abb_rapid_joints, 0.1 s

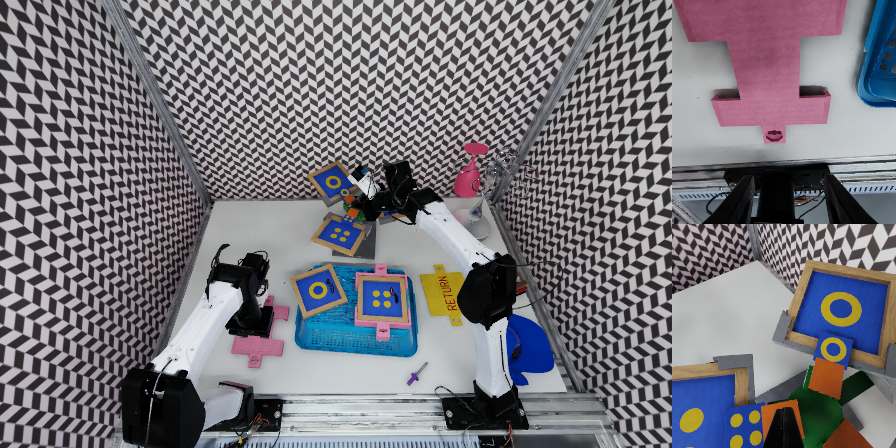R joints 24 123 120 -35 -26 -18, 510 5 234, 46 68 -57, 82 -57 -1, 0. L joints -11 73 58 -81 0 -6, 165 272 119, -12 1 -99, -9 -100 0, 51. Camera -107 58 905, 63 1 -78, -1 -100 -1
T_ROB_R: MoveAbsJ [24.1,123.4,119.7,-34.8,-25.6,-18.4], vmax, fine, tool0;
T_ROB_R: g_MoveTo 0.0;
T_ROB_L: MoveAbsJ [-10.7,72.9,57.6,-81.1,0.4,-6.0], vmax, fine, tool0;
T_ROB_L: g_MoveTo 51.5;

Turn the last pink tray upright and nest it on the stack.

T_ROB_L: MoveAbsJ [-8.1,70.8,50.5,-79.1,0.6,-3.9], vmax, fine, tool0;
T_ROB_L: g_MoveTo 52.2;
